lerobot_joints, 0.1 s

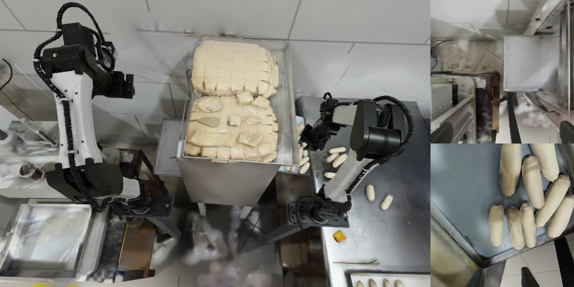R joints -8 108 52 -34 -15 24, 292 -304 154, 4 26 -96, -52 -82 -24, 32. L joints 14 77 97 -84 5 12, 273 363 487, 45 2 -89, 1 -100 -2, 94. Camera -183 43 1047, 46 2 -89, 5 -100 0
{"right_j1.pos": -7.5, "right_j2.pos": 107.6, "right_j3.pos": 51.9, "right_j4.pos": -34.1, "right_j5.pos": -15.3, "right_j6.pos": 24.1, "right_grip.pos": 34, "left_j1.pos": 13.9, "left_j2.pos": 77.0, "left_j3.pos": 97.1, "left_j4.pos": -83.7, "left_j5.pos": 5.1, "left_j6.pos": 12.2, "left_grip.pos": 100}

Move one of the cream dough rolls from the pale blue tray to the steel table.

{"right_j1.pos": -4.0, "right_j2.pos": 113.7, "right_j3.pos": 50.5, "right_j4.pos": -28.0, "right_j5.pos": -18.1, "right_j6.pos": 29.7, "right_grip.pos": 34, "left_j1.pos": 13.9, "left_j2.pos": 77.0, "left_j3.pos": 97.1, "left_j4.pos": -83.7, "left_j5.pos": 5.1, "left_j6.pos": 12.2, "left_grip.pos": 100}
